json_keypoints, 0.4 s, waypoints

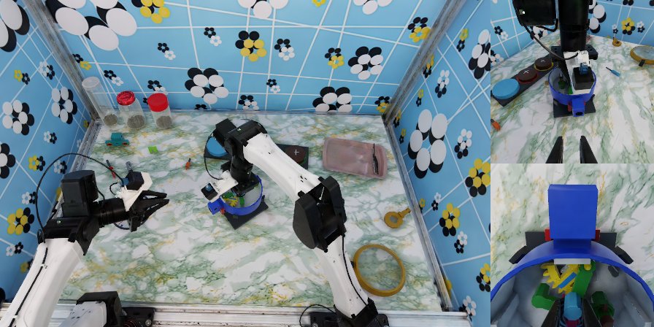R 343 -1 101, -6 12 -99, 80 60 2, 19. L 250 177 215, 44 -83 -34, -88 -47 1, 15. Camera -93 -31 884, 56 1 -83, 2 -100 1
{"right": {"points": [350.3, -16.2, 219.4, 327.2, -13.0, 100.1, 358.3, 10.4, 101.1]}, "left": {"points": [196.9, 276.9, 255.5, 234.8, 168.9, 215.4, 265.4, 185.4, 215.1]}}

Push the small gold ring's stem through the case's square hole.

{"right": {"points": [350.1, -35.0, 274.4, 330.8, -27.6, 153.9, 369.8, -2.3, 158.3]}, "left": {"points": [197.3, 276.9, 255.5, 234.8, 169.0, 215.0, 265.0, 185.1, 214.6]}}
